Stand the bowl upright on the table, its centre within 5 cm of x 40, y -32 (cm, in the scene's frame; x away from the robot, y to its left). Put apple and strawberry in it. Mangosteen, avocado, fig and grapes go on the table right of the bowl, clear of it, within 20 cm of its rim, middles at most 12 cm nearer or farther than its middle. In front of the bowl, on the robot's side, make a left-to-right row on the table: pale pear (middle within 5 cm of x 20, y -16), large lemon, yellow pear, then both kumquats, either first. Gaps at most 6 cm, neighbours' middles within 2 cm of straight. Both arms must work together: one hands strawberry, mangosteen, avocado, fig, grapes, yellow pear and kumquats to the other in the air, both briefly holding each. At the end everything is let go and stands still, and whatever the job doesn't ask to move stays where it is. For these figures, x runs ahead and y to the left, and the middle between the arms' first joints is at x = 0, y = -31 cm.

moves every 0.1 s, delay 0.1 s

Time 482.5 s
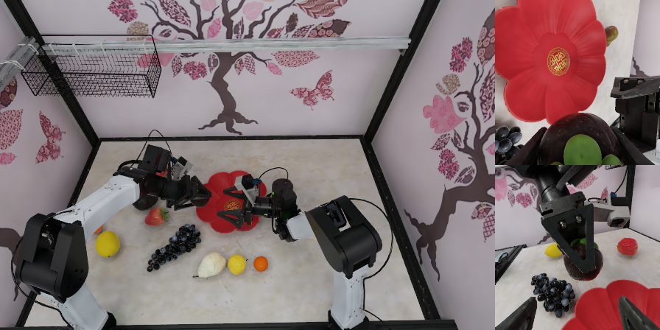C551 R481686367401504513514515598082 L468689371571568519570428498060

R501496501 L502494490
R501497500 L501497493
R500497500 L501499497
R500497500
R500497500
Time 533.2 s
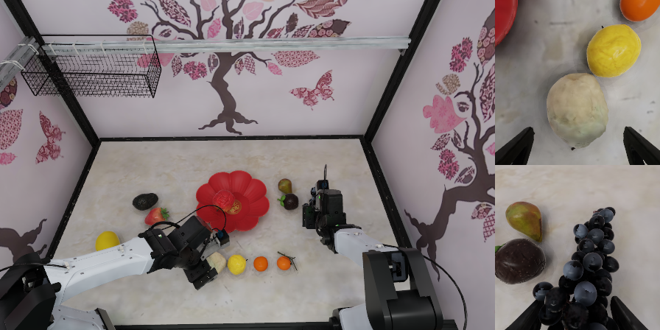C551 R558712375499570572600501501067 L473713328531593519554499416087

R500507500 L515524512503500499500
R500502499 L512514509503501499500
R500503497 L508507505
R500504495500500501522 L504503503
R500504494499500501522 L502503501
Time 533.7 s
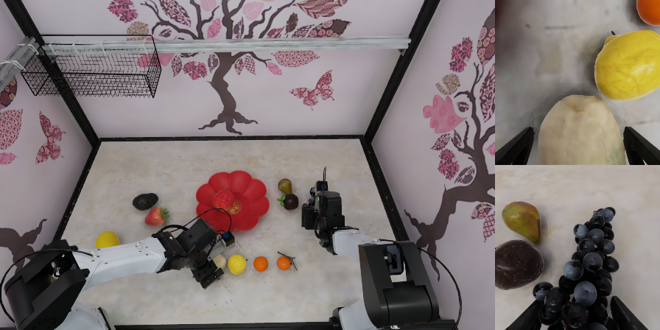C551 R558714376499568574600501501070 L476719332533592521554500416087

R500504495499500501518 L500502499500500501460
R500503495 L499500498500500501460
R500495488 L499500499500500501471
R501488481 L499500498500500501480
R501472471 L498489498500499501480
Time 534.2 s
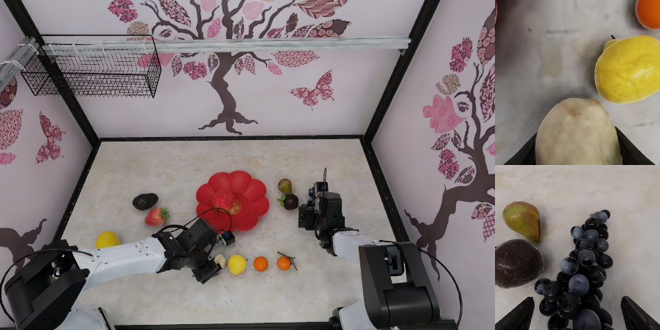C551 R558713375499567575600501501088 L476719332534592521554500416060

R501461463 L497478497500497501479
R500462462495500500500 L490463497500493501490
R500466466492500500500 L487450499501488500490
R500478474490501499500 L476456500501483500490
R502486478490501499500 L464470499500480501490
